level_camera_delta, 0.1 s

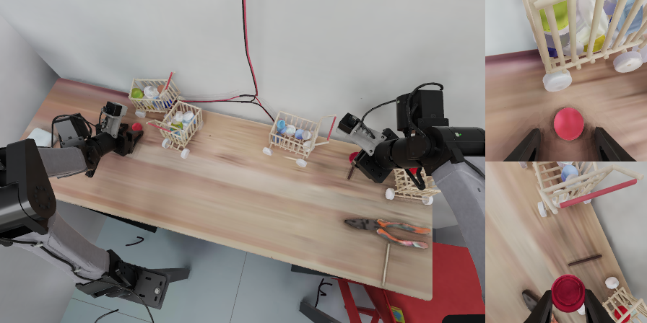R 279 586 237, -15 94 30, 67 -13 73, 33. L -343 735 393, 38 60 71, 89 -2 -45, 55. Camera 751, 0 93 36, 100 0 0

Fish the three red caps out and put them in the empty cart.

R542492500497474487467 L501498505502498501501
